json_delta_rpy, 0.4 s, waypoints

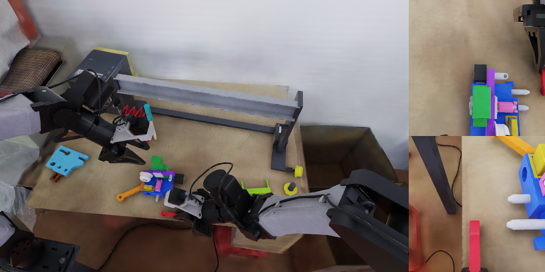R 152 63 15, -4 82 -58, 100 3 -1, 7. L 251 170 132, 5 -68 -73, -100 -6 -2, 40. Camera -49 -39 673, 57 10 -81, 17 -99 0

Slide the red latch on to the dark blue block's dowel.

{"right": {"position": {"x": 0.8, "y": 1.3, "z": 1.2}, "rotation": {"roll": 1.3, "pitch": -0.7, "yaw": 1.0}, "grip": 0.00}, "left": {"position": {"x": 4.3, "y": -24.7, "z": -13.2}, "rotation": {"roll": -2.2, "pitch": -1.3, "yaw": -0.8}, "grip": 0.43}}
